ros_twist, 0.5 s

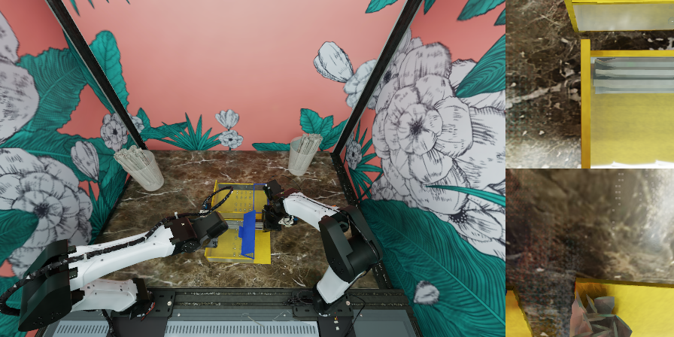R 266 -116 33, -1 33 -94, -100 -3 0, 39. L 208 101 83, 41 -1 -91, -4 -100 0, 4. Camera -52 -61 799, 64 -1 -77, 0 -100 1

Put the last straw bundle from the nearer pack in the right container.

right_twist: {linear: {x: -0.001, y: 0.000, z: 0.000}, angular: {x: 0.01, y: -0.01, z: -0.01}}
right_gripper: {position: 0.027}
left_twist: {linear: {x: 0.000, y: 0.000, z: 0.000}, angular: {x: 0.00, y: 0.00, z: 0.00}}
left_gripper: {position: 0.001}
